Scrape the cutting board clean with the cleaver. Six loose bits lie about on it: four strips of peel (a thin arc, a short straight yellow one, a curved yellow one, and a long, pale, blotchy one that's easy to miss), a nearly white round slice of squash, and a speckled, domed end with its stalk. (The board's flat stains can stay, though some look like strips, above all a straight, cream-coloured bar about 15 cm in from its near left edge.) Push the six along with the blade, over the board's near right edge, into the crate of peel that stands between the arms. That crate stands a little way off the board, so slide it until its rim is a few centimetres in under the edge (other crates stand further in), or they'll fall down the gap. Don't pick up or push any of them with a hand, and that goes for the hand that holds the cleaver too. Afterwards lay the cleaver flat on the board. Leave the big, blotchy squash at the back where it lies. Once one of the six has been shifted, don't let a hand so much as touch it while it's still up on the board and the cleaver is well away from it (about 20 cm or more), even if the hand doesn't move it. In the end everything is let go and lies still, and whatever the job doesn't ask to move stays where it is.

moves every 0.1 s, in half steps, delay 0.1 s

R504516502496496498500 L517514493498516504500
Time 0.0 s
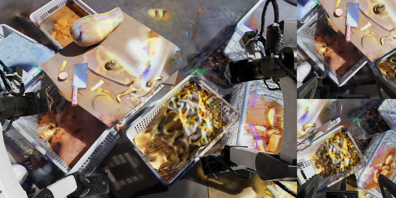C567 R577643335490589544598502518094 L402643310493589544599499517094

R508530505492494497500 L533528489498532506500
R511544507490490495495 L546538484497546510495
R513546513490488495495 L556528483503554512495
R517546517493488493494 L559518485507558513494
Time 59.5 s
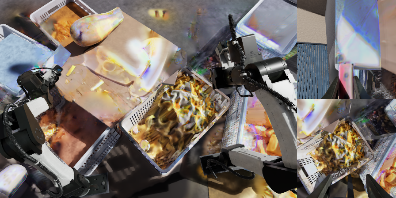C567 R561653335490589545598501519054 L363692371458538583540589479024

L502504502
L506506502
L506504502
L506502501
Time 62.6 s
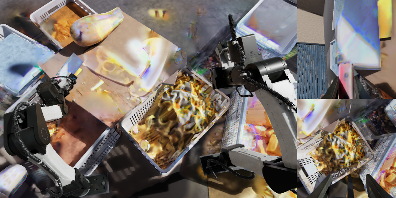C567 R561653335490589545598501519054 L379703364459540582541588478024

L559530447484498503490
L559530447484498503490
L557530447482500502490
L555530446482500502490
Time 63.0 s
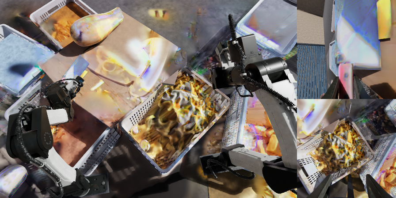C567 R561653335490589545598501519054 L387703361460540583541588477024

L553528446484498505490
L551528446484498505490
L551528444484498505490
L549528444484498505490
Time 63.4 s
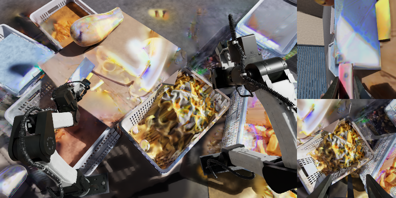C567 R561653335490589545598501519054 L396703357461540583540588476024

L549526444484498505490
L547526444483498507490
L545526444483498507490
L543526443483498507490
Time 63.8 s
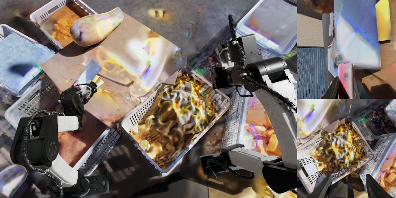C567 R561653335490589545598501519054 L404703354462541583540588475024

L541526441483498509490
L541526441483498509490
L541524441485496509490
L537524441485496509490
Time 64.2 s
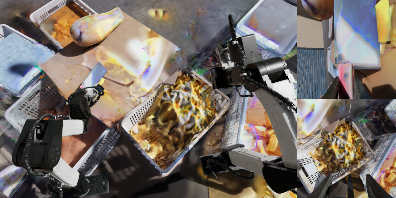C567 R561653335490589545598501519054 L412703350464541584539588474024

L535524441485496509490
L533524441485496509490
L531524440485496511490
L531524440485496511490
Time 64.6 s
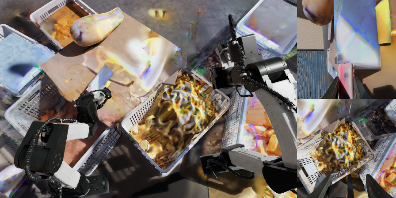C567 R561653335490589545598501519054 L421703347465540585538589474024

L529522440485496511490
L527522440485496511490
L525522440485494513490
L523522440485494513490
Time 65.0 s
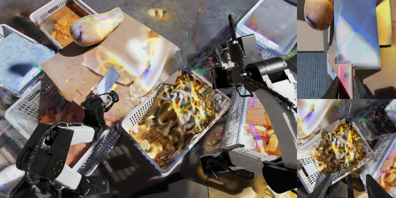C567 R561653335490589545598501519054 L429703343467540585537589473024

L519522439485494513490
L517522439487494513490
L515522439487494515490
L515524437489494513490
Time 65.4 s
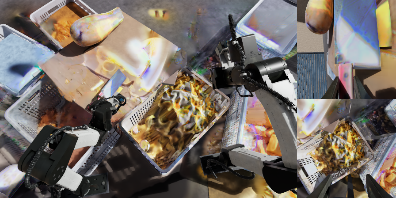C567 R561653335490589545598501519054 L437703340468540586536589472024

L513526437491494513490
L511526437491494515490
L511526439491494517490
L511526441489494517490
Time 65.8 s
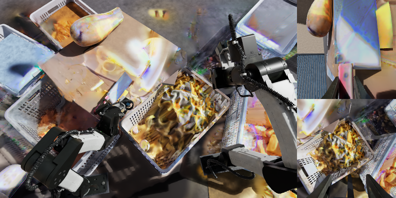C567 R561653335490589545598501519054 L445704335470539587536589472024

L509526443489494517490
L505526444488494519490
L505524446490494521490
L506522448490494521490
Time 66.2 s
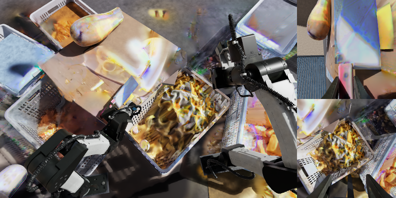C567 R561653335490589545598501519054 L452705331472539588536589472024

L508522451490494523490
L508522453492492523490
L506522454492492523490
L506522454494492522490
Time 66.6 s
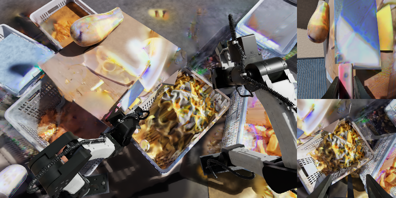C567 R561653335490589545598501519054 L459705326474539588534589470024

L502518454496492522490
L502516456498492524490
L502512456498492524490
L497508462498492524490
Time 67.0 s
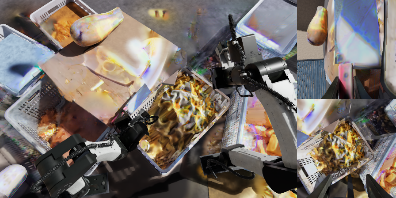C567 R561653335490589545598501519054 L467707322477540589534589469024

L493504463500492524490
L476456496509486513490
L462410523514482503490
L446390548516480501490
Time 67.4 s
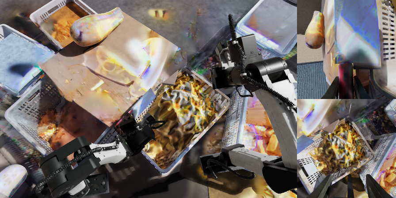C567 R561653335490589545598501519054 L471707319478542588531589465024

L438382565514482499490
L441416557507486507490
L451454538501492512490
L462478521499496514490
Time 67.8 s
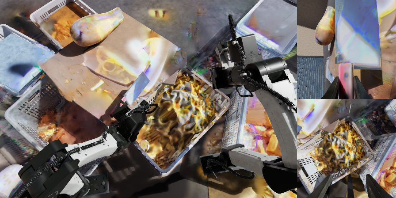C567 R561653335490589545598501519054 L465693330474538589540588474024

L471480516499496512490
L473474516501494510490
L475470516505494506490
L475472514505494506490
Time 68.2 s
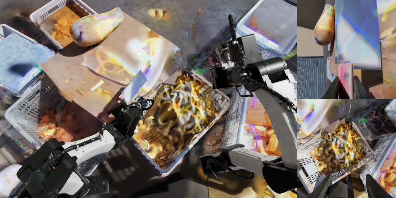C567 R561653335490589545598501519054 L463692333473540588538588471024

L473474514505492506490
L473472516505492506490
L477470512508492505490
L481472508508494505490
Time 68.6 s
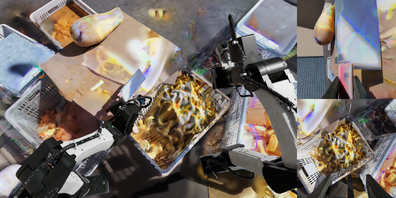C567 R561653335490589545598501519054 L461692335473541587537588470024

L486474503508494505490
L486474503508494505490
L484474503508492505490
L484474503508492505490
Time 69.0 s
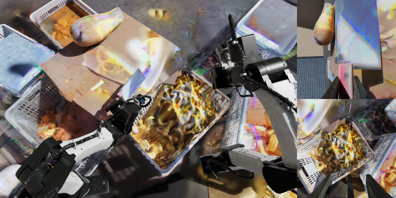C567 R561653335490589545598501519054 L461692335473541587537588470024

L484474503508492503490
L486476503508492503490
L488478501508494501490
L494486499506496501490
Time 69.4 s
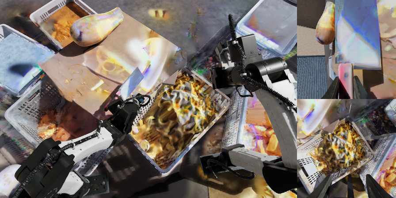C567 R561653335490589545598501519054 L459690335471539587536589472024

L496494500
hold
hold
L500504498
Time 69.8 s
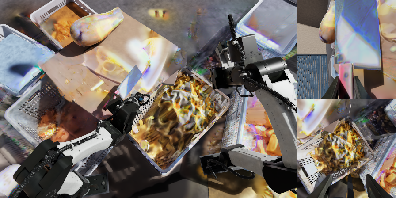C567 R561653335490589545598501519054 L459688336469537588536590475024

L500504498
L500506498
L500504498
L500506498
L500506498
L500504498
L500504498
L493512507491498485490
L486520519484494471490
L480528526478492456490
L486528529476492448490
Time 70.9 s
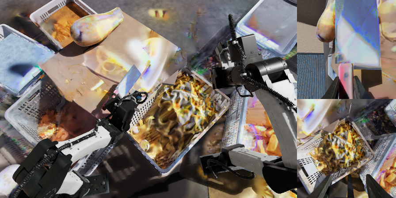C567 R561653335490589545598501519054 L456690337469541586542587473024

L494530526475496444490
L500534522473498443490
L502536522471498441490
L504536522469498441490
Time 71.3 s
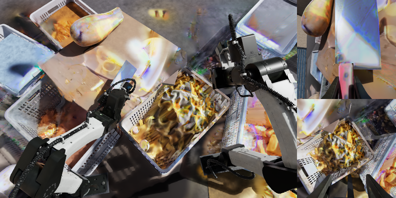C567 R561653335490589545598501519054 L451692343476555580563571470024

L506540523469498439490
L508548521467500439490
L511558517463502441490
L513562515461502440490
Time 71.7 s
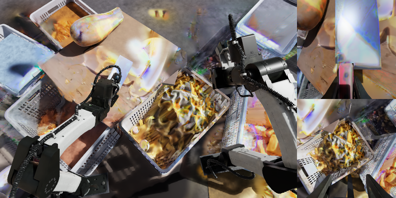C567 R561653335490589545598501519054 L447693348488566574581549469024

L515560513461502440490
L517554511463502439490
L519558508465504443490
L524562504468506447490
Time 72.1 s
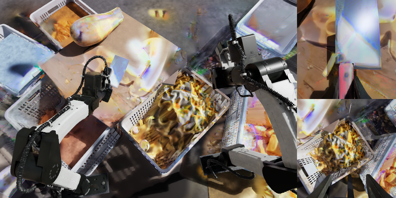C567 R561653335490589545598501519054 L443698353502576565592524469024

L528572498471508457490
L533576493477510464490
L535572493482510472490
L532564497490510479490
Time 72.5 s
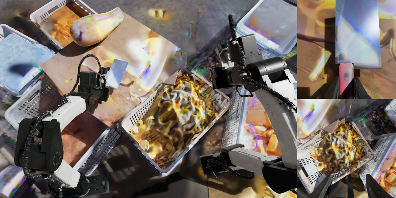C567 R561653335490589545598501519054 L442707353513581557595507469024

L530558497493508483490
L527558492493508485490
L522562478485508487490
L519566465479508490490
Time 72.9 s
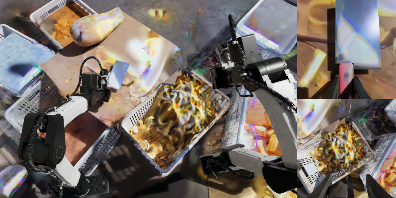C567 R561653335490589545598501519054 L442711355515580558595505469024

L519556465479508490522
L519550469481506488522
L518546471483506489520
L517550465479506490500
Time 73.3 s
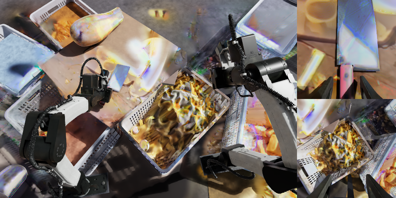C567 R561653335490589545598501519054 L443713355515580558595505469044

L517554461477508490500
L516556457475508492500
L514554459477506492500
L504526454480504496500
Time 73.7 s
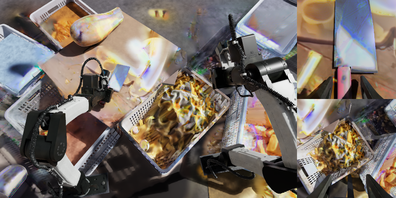C567 R561653335490589545598501519054 L444714355518580557594502467045

L494492453486500499500
L488464447488500501500
L484434447492498501500
L483398458
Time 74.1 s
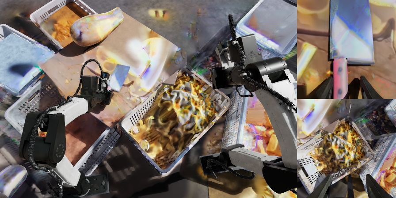C567 R561653335490589545598501519054 L444714350519583553594499467045

L484370471504496502500
L486354477504496502500
L485344485506496502500
L487384489504496504500
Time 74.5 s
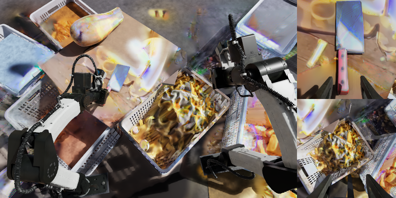C567 R561653335490589545598501519054 L442697346519582553595499468045

L489432485
L492474481
L491484485
L493478493
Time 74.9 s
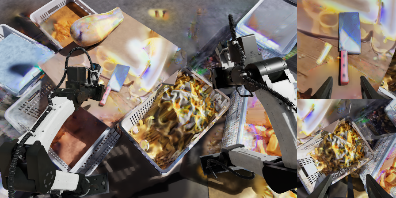C567 R561653335490589545598501519054 L441689345518583553595499469045

L494474499506498502500
L496472506508500503500
L497476508508500501500
L497486508
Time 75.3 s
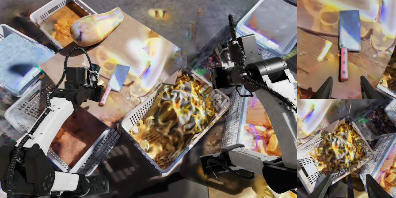C567 R561653335490589545598501519054 L441687344517583553595500469045

L500496504
hold
hold
hold
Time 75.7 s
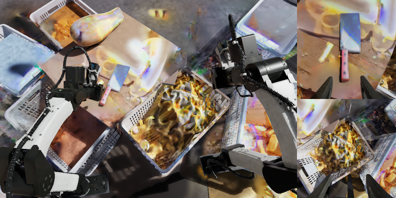C567 R561653335490589545598501519054 L441686345517582554595500469045

hold
hold
hold
hold
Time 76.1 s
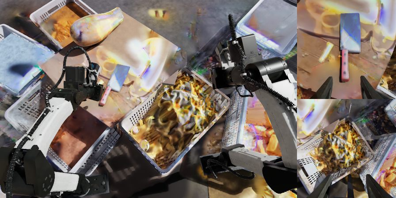C567 R561653335490589545598501519054 L441686345517582554595500469045

hold
hold
hold
hold
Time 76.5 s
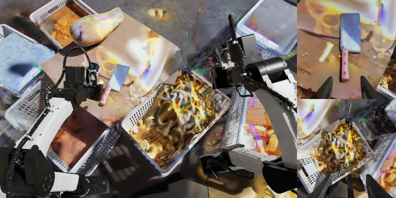C567 R561653335490589545598501519054 L441686345517582554595500469045

hold
hold
hold
hold
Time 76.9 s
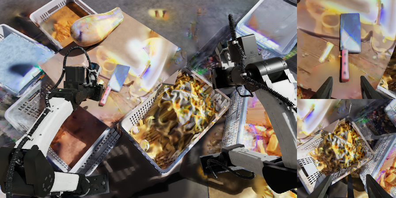C567 R561653335490589545598501519054 L441686345517582554595500469045

done
